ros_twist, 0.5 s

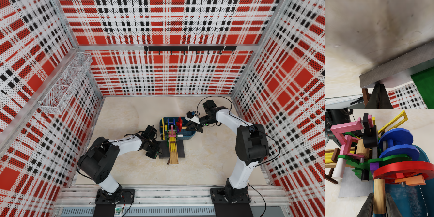R 343 -99 142, -5 82 -57, 100 1 -7, 15. L 225 63 35, -1 -52 -85, 88 -41 25, 0. Camera -125 52 895, 64 0 -77, -1 -100 0

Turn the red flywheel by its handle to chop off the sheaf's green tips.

right_twist: {linear: {x: -0.012, y: 0.000, z: -0.028}, angular: {x: 0.00, y: -0.01, z: -0.01}}
right_gripper: {position: 0.000}
left_twist: {linear: {x: 0.000, y: 0.000, z: 0.000}, angular: {x: 0.00, y: 0.00, z: 0.00}}
left_gripper: {position: 0.000}
